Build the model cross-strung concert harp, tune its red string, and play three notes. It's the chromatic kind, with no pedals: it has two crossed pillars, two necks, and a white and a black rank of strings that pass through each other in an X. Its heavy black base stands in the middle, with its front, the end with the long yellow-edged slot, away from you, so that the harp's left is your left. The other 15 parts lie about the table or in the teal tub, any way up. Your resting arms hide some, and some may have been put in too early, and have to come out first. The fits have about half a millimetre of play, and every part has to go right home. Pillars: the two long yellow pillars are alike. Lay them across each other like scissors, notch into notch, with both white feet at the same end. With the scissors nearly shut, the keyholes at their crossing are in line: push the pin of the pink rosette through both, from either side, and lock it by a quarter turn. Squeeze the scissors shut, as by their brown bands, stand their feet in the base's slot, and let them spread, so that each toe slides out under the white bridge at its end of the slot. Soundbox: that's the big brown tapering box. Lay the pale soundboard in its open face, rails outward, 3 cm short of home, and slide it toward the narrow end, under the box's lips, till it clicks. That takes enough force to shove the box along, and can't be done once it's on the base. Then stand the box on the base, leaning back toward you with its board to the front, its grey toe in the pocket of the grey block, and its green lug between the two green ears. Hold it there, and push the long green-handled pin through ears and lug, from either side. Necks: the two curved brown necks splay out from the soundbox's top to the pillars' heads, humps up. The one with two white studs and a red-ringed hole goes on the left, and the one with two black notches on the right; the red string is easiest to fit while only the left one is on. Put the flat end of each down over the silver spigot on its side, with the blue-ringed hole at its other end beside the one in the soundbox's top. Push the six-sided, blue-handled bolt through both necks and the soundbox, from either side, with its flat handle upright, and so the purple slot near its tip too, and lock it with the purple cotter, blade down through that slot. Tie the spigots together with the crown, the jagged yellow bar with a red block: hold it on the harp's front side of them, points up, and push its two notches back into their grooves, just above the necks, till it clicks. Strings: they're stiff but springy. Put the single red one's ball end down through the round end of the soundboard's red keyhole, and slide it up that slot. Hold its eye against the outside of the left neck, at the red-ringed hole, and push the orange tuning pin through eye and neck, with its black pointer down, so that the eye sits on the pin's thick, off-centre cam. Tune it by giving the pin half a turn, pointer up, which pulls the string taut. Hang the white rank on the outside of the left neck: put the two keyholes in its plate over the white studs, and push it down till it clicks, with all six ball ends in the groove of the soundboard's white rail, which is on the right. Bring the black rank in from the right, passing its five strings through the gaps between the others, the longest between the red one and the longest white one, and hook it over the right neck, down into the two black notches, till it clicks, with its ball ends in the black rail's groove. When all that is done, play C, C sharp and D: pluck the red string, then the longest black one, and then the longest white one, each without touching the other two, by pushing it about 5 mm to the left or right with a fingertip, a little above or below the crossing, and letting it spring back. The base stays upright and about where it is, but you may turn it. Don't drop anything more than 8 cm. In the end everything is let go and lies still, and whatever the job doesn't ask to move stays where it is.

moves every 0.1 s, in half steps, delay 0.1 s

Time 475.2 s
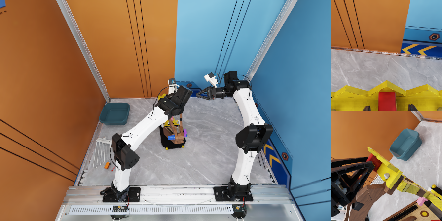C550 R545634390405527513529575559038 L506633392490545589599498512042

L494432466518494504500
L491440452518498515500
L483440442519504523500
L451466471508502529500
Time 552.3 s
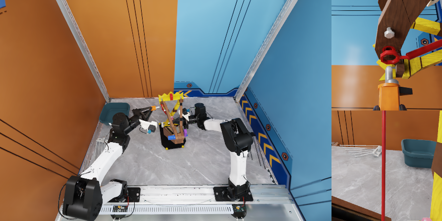C550 R510682379401512495495497600001 L481638371570499571501600501018

R502504499 L514500508
R503506501 L510504509
R503506501498502501500 L503508509
R503506501 L500508511
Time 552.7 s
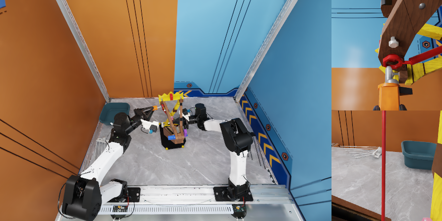C550 R511682379401511495495496600001 L483637371571498570501600502018

R501506502 L499508509
R500506500 L499508509
R500506500 L499508509
R500506500 L500506506
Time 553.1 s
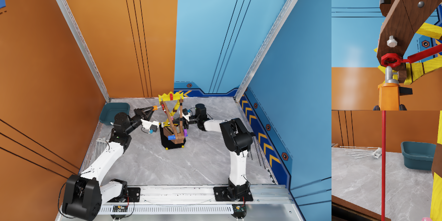C550 R511682379401511496495495600001 L483638371571499571501600501018

R501506502 L499500504
R500506500 L499496503
R500506500 L498496501
R500506500
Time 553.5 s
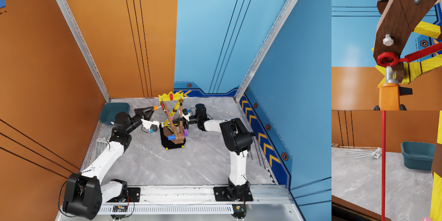C550 R511682379401511496495495600001 L483638372570499571500600501018

R501504502
R501504502
R500504500
R500504500
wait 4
L505498502
L508498505
L511498507
L515496507
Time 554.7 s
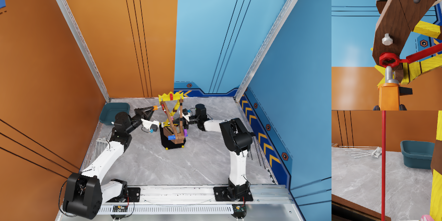C550 R511683379401511496496496600001 L483639372570500571500600500018

L517492505
L517490505
L515490505
L513490506
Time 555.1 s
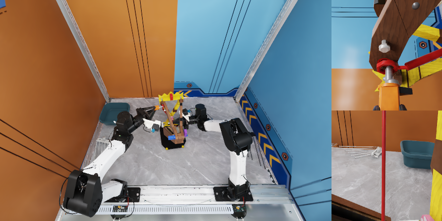C550 R511683379401511496496496600001 L486639373571500571500600500018

L513492506
L513492506
L514492503
L514492503
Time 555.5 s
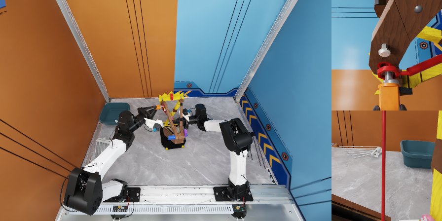C550 R511683379401511496496496600001 L487639374570500571500600500018

L516494503
L518494504
L516494503
L513496502
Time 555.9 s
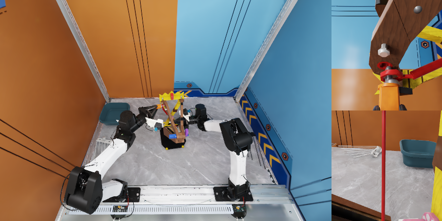C550 R511683380401511497497497600001 L488638375569499572500600501018

L513498500
L512498498
L512498498
L512498498
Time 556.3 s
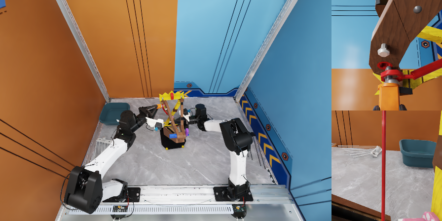C550 R511683380401511497497497600001 L488638375569499572500600501018

L510498498
L510498498
L510498498
L510498498
L509498497
L509498497
L509498497
L509498497
L509498497
L505498496
L500500494
L495500493
L490500491500502500490
L486498490
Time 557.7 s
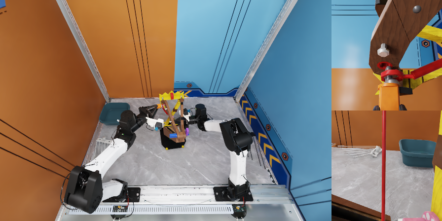C550 R511683380401511497497497600001 L488638375569499573500600501018

L481496488
L481496490
L485496488
L486496490
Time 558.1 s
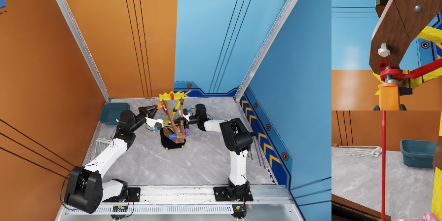C550 R511683380401511497496497600001 L488638375570499571500600501018

L486496490
L486496490
L488496491
L490500495
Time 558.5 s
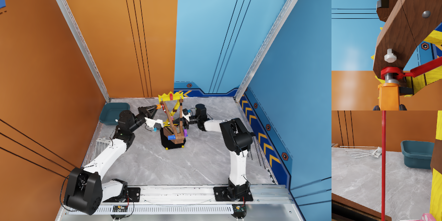C550 R511683379401511496495496600001 L488638374571500571500600501018

R499502504 L491500499
R499502504 L494500500
R499502504
R499502504
